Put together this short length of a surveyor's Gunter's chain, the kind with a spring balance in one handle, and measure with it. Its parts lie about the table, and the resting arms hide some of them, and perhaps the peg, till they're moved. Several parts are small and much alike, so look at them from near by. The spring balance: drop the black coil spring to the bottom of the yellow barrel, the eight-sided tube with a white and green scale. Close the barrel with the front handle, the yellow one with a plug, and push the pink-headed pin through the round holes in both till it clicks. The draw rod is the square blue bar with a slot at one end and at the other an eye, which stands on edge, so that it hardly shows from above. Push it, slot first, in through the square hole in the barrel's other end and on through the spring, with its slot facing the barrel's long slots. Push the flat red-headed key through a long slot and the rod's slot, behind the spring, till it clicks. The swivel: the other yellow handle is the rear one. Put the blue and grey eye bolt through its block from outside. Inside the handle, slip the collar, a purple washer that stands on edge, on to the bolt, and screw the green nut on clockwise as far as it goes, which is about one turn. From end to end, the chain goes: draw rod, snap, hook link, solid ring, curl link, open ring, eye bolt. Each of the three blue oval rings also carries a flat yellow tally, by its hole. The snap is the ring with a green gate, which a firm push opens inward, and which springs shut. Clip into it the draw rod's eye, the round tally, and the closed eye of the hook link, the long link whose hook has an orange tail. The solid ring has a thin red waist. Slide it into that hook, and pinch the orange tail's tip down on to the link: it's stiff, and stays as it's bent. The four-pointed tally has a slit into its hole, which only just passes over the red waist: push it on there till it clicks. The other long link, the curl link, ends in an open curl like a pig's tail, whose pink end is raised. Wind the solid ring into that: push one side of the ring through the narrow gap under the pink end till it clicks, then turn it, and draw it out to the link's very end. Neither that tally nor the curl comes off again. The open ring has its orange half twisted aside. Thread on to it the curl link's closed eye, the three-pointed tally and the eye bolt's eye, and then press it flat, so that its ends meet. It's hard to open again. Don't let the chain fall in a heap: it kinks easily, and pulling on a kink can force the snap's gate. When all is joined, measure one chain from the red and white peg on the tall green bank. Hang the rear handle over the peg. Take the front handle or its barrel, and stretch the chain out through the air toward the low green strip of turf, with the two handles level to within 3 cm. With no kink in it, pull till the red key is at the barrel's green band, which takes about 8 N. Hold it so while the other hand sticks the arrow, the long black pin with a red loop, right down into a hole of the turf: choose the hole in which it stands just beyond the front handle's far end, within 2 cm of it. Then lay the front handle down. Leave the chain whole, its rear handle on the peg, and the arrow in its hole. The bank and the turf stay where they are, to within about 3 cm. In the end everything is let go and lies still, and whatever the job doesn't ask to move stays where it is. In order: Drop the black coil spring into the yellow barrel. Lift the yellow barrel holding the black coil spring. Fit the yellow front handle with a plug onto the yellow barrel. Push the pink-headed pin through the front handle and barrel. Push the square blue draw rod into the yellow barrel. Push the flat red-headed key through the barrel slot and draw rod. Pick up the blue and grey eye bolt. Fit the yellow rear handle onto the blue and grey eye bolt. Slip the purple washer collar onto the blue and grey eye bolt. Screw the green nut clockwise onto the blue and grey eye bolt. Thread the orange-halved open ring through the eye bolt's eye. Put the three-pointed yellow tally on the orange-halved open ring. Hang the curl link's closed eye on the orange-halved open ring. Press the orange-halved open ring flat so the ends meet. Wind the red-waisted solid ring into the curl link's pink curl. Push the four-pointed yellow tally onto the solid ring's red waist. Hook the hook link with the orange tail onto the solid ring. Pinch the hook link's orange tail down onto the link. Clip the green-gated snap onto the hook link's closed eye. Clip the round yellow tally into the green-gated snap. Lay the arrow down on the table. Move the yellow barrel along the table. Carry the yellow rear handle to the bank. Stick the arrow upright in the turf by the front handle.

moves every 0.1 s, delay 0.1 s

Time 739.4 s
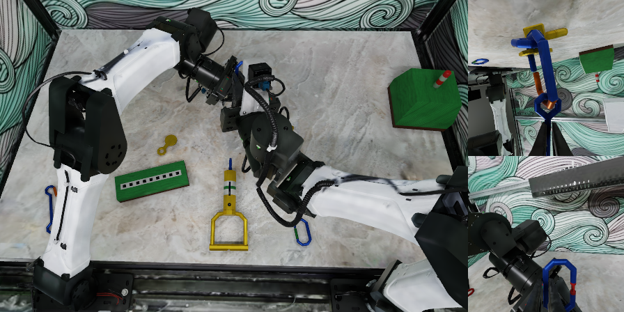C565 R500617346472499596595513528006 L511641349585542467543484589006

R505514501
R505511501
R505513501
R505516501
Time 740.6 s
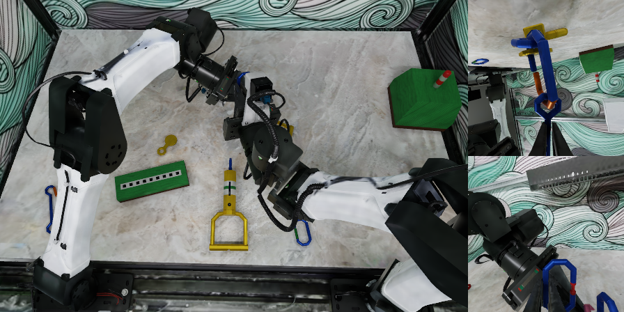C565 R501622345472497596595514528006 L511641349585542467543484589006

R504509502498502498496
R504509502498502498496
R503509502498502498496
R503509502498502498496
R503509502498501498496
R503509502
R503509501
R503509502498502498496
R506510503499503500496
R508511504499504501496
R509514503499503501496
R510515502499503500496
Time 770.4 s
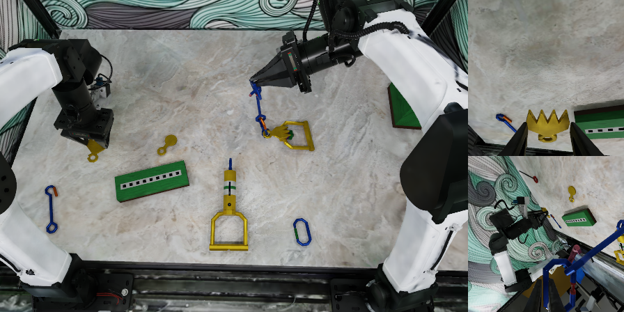C565 R508618345410542490541576449006 L417657332484598488597514482043

L513473496503527510490
L514473496503527510490
L515474495503526511490
L516474495503526511490
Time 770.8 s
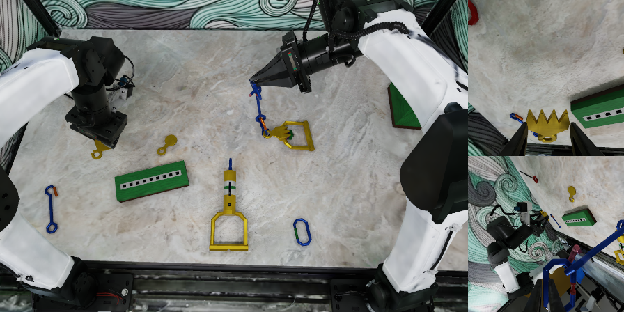C565 R508618345410542490541576449006 L425652331474597495587521456043

L517475496503526511490
L516475496503525511490
L517476497503525511490
L518475497504525511490
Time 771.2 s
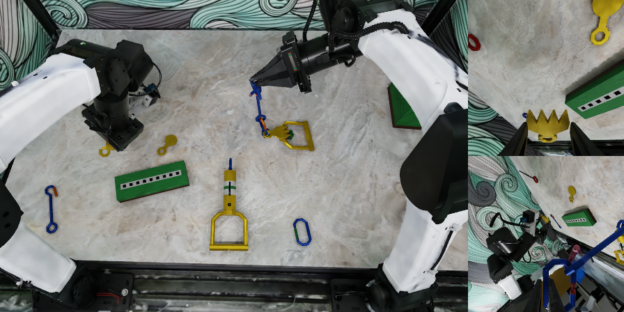C565 R508618345410542490541576449006 L434648329465594505568529433043

L520475498504525511490
L521474499505525511490
L521474500505524512490
L522473502506524512490
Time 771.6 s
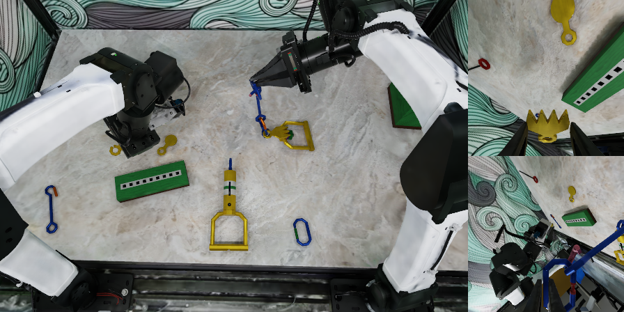C565 R508618345410542490541576449006 L442645327459590514548534419043

L524472503506524511490
L525473504506524511490
L526474504506524512490
L526477505506523513490
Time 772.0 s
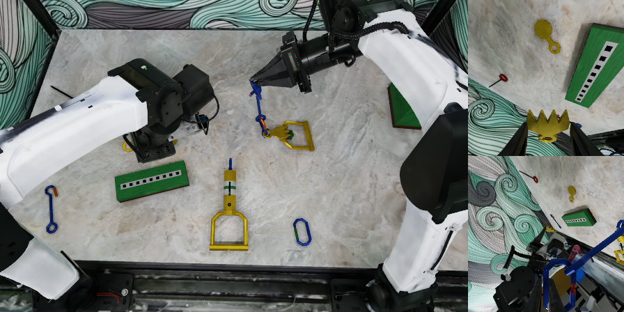C565 R508618345410542490541576449006 L453640325457585529519541411043

L527479505505523514490
L528482506505523514490
L528482506505523515490
L529481506506523515490
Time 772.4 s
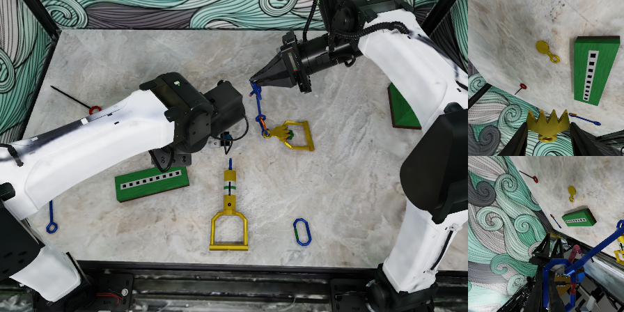C565 R508618345410542490541576449006 L463638324456580540495543410043

L530481507506523515490
L530481507506523515490
L530482508506523515490
L530482508507523516490
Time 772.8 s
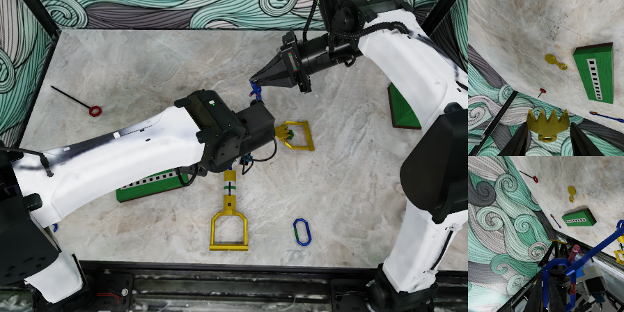C565 R508618345410542490541576449006 L474636323458572555465543416043

L531482509508523516490
L532483510508523516490
L533483511509522515490
L534483512510522515490
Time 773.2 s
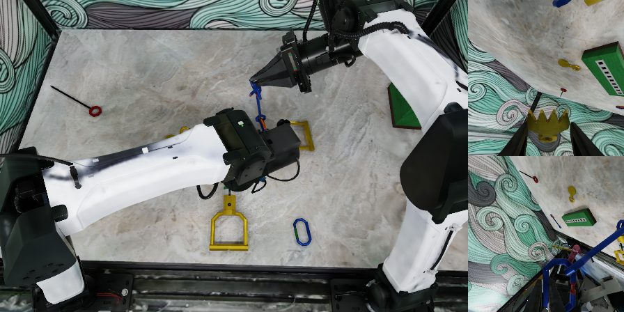C565 R508618345410542490541576449006 L484635323462564566441538429043

L534483513510522515490
L534483514511522515490
L534484515512522515490
L533484515512521515490
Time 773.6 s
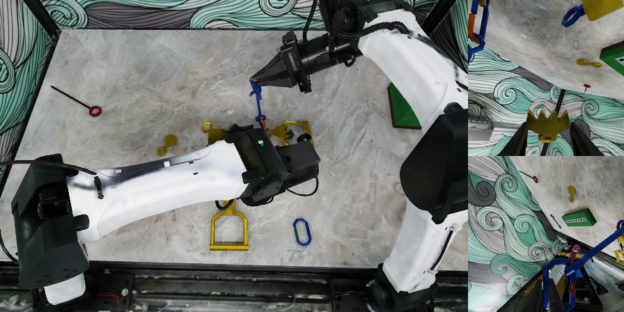C565 R508618345410542490541576449006 L494634324470555578422532447043

L524486513510515512490
L520490513509512511490
L518491513508509509490
L518492512508508509490
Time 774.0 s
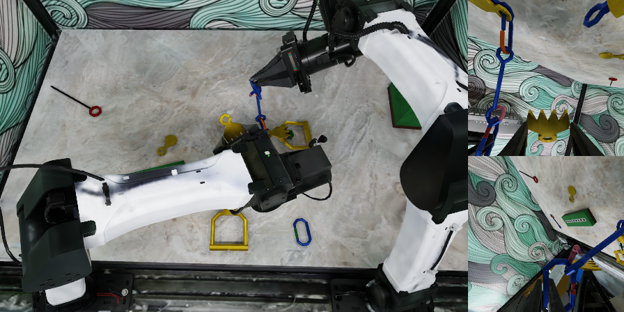C565 R508618345410542490541576449006 L499633326475549583413527458043

L517492510508507507490
L513491508507505505490
L510489509506503502490
L508491510506501502490
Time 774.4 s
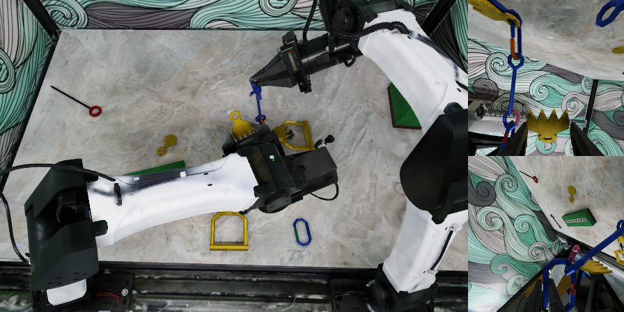C565 R508618345410542490541576449006 L503633327478546586410523464043

L508492511505500501490
L509492512505499500490
L509488512505499499490
L508486510506499498490
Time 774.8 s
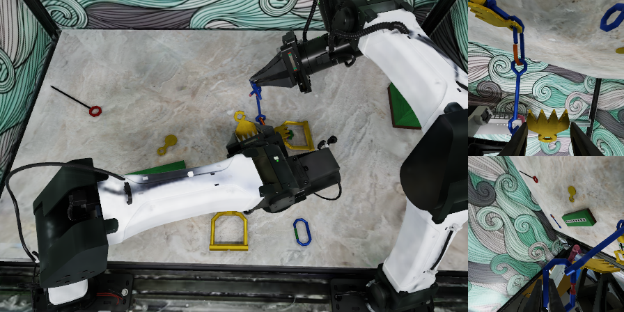C565 R508618345410542490541576449006 L505635328478546586409521465043

L505486509505499498490
L503487508505499499490
L503487508505499499490
L503487507505499499490
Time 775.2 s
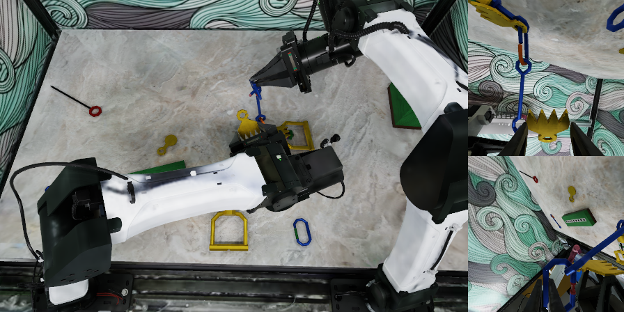C565 R508618345410542490541576449006 L506635329478546586408521466043

L503487507505499499490
L503487507505499498490
L503487507505498498490
L503487507505498498490
L503487507505499499490
L501487507505498499490
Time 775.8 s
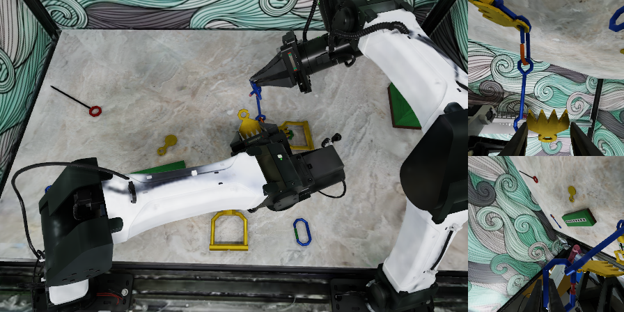C565 R508618345410542490541576449006 L506635329479546586409522466043

L501488507505498499490
L501488507505498499490
L501488506505499499490
L501487506505499499490
L501487506505499499490
L501486509504498499490
L502484512504498499490
L505482514503498499490
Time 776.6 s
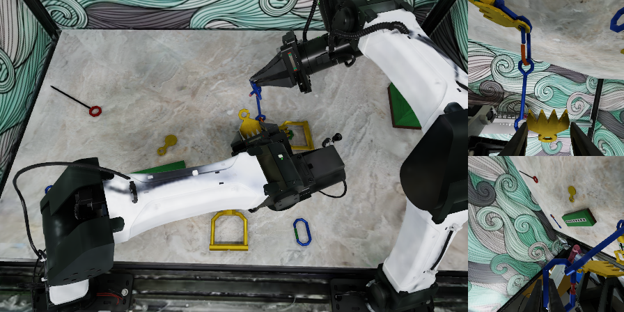C565 R508618345410542490541576449006 L507634329479546586409522466043

L504482516502498499490
L503484516502498500490
L503487515
L503490513
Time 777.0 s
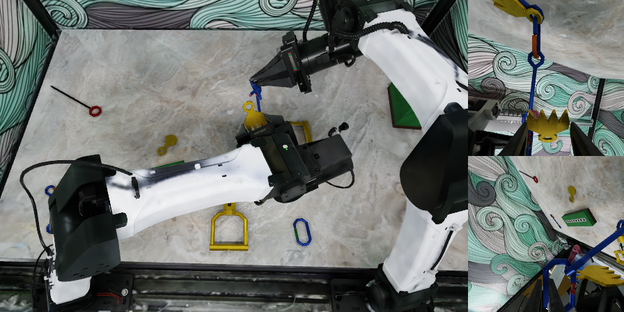C565 R508618345410542490541576449006 L509631332478545587409523465043

L502492510
L500492508
L499491507
L499491508502498499490
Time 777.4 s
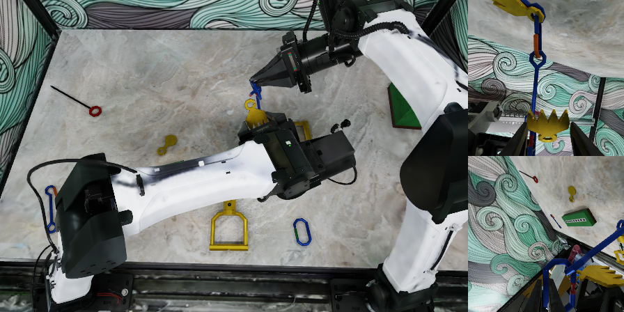C565 R508618345410542490541576449006 L509632332478545586409521465043

L500491508502498499490
L500491508502498499490
L499492507503498499490
L499492507503498498490
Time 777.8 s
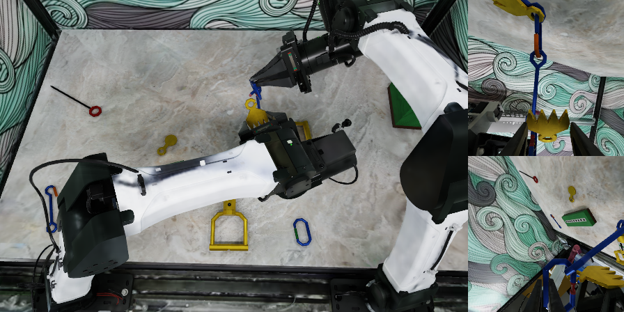C565 R508618345410542490541576449006 L510631333478545586409521465043

L499492507503498498490
L499492507503498498490
L498492507503498498490
L498492507503498499490
L498492507502498499490
L497492508503498499490
L496492509504498498490
L496492509504498498490
L496492509504498499490
L496490508504498498490
L497489508504498498490
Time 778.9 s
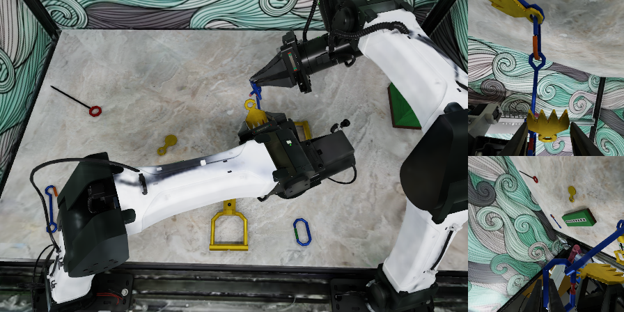C565 R508618345410542490541576449006 L509632333478545586409521465043

L497489507504498499490
L497489507504498499490
L497489507504498499490
L496489508504498499490
L497489507504498499490
L496489507504498499490
L497489507504498499490
L497489507504498499490
L496489508504498499490
L497489507504498499490
L497488506504498499490
L497488506504498500490
L497488506504498500490
L497488506504498499490
L498488506504498499490
L498488506504498499490
L498488506504498499490
L498488506504498498490
L499488507504498498490
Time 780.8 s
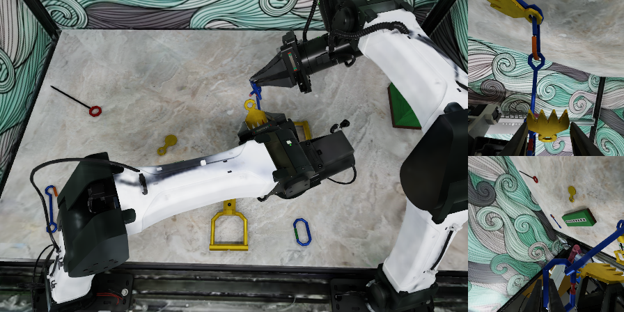C565 R508618345410542490541576449006 L509632333477545586409521465043

L499488507504498498490
L499488507504498498490
L499488507504498498490
L499488507504498498490
L499488507504498498490
L499488507504498498490
L498489506504498498490
L498491505504499499490
L498495503
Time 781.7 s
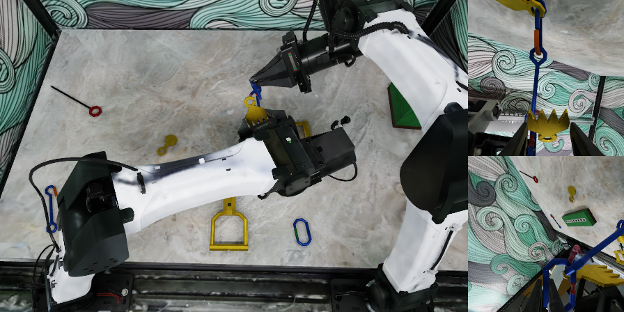C565 R508618345410542490541576449006 L509630334477544587409522464043

L499496502
L499496501
L498497501
L498497501
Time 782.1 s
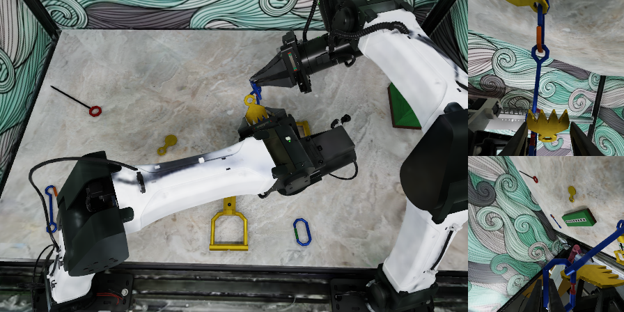C565 R508618345410542490541576449006 L509630334477543587409523465043

L498497500
L498497500
L498497500
L498497500
L498497500
L498497500
L498497500
L498498500
L499497500
L499496500
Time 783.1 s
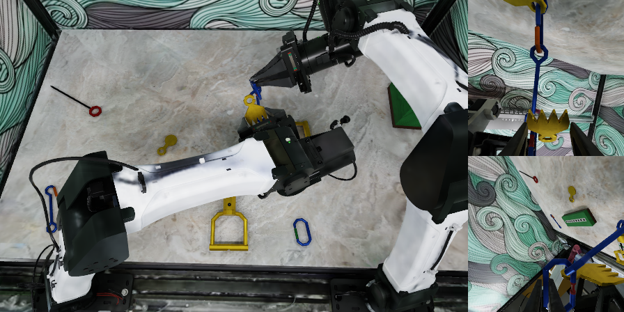C565 R508618345410542490541576449006 L509631334477543587409522465043

L499495500
L499495500
L502494499
L504492497499500500490
L504492497
L505493498
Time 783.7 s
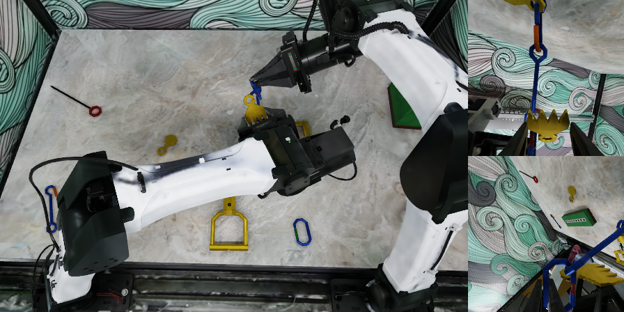C565 R508618345410542490541576449006 L509628334477543587409522465043

L503501498
L503504498
L503504498
L504504498
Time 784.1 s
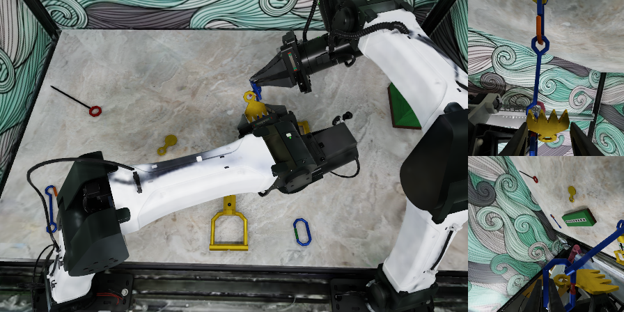C565 R508618345410542490541576449006 L509627334476543587409522465043

L504504498
L504504498
L504504498
L504504498
L504504498
L504504498
L504504499
R498498499 L504504499
R497496498 L504504499
R496495498500500501496 L505504498
R497493499 L505504498
R498493499 L504504499
R498494498 L503505499
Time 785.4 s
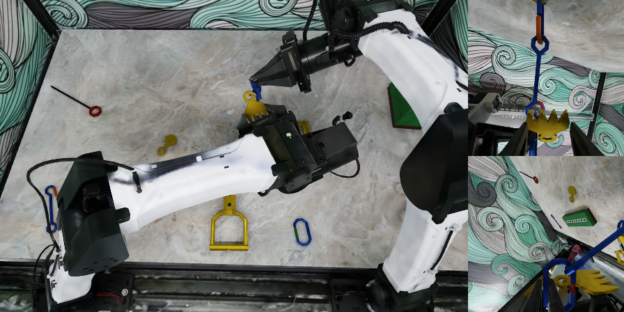C565 R508618345410542491540576449006 L509627334476543587409522464043

R498494498 L503505499
R498494498 L504505499
R498494498 L503505499
R498494498 L503505499
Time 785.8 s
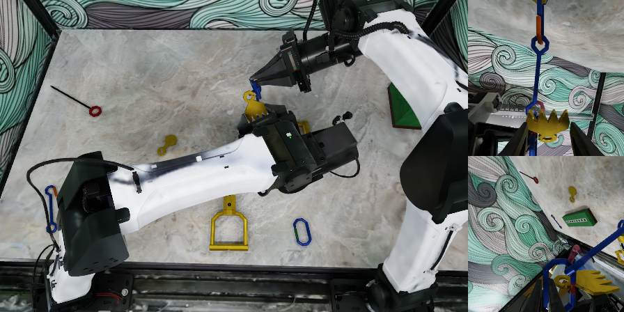C565 R508618345410542491540576448006 L509627334476543587409522464043

R498494498 L503505499
R498494498 L504505499
R498494498 L504505499
R498494498 L503505500
R498494498 L503505500
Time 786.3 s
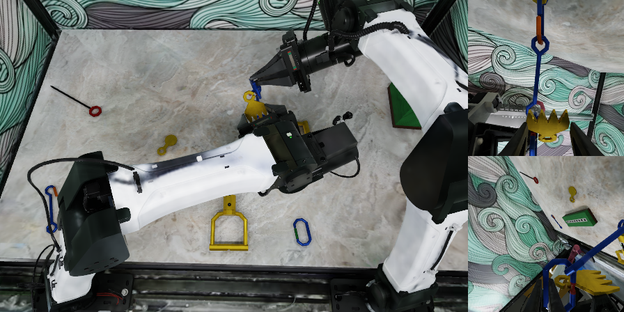C565 R508618345410542491540575448006 L509627334476543587409522464043

R498494498 L503505500
R498494498 L503505500
R498493497 L503504500
R497493497501498501496 L503505500
R498493497 L502504499
R498494497 L502503499
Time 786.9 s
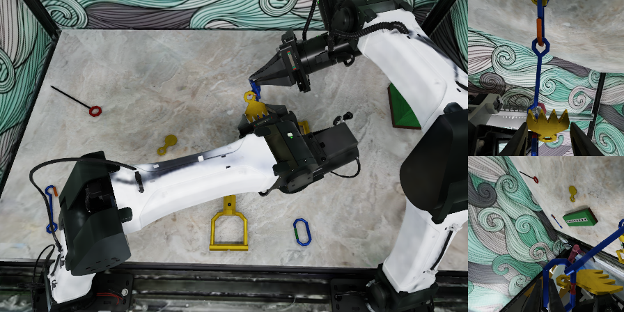C565 R507616345410542491540576449006 L509628334476543587409522464043

R499498497 L502503499
R499500497 L502503499
R499500497 L502503500
R499500497 L502503500
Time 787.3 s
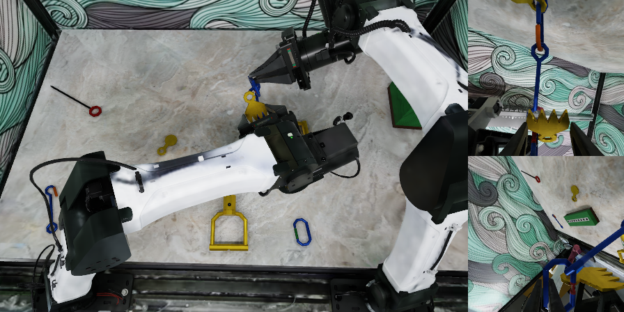C565 R507616345409542491540576449006 L509628334476543587409522464043

R499500497 L502503499
R499500497 L502502499
R499500497 L502502499
R499500497 L502502499
R499500497 L502502499
R500499498 L502502499
L501502499
